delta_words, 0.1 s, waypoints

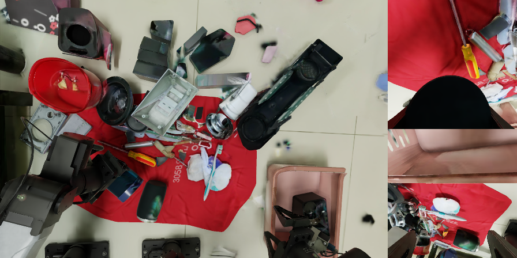R 263 524 -294, -23 93 28, -16 25 -96, 88. L -169 574 -164, 29 94 -16, 70 -9 71, 74. Camera 693, 9 99 -7, 100 -9 0

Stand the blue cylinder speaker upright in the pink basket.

R left 84 up 8 away 35 tipaway 1 cw 2 tipleft 8 open 4 L right 48 up 29 away 10 tipnear 2 ccw 19 tipright 6 close 19
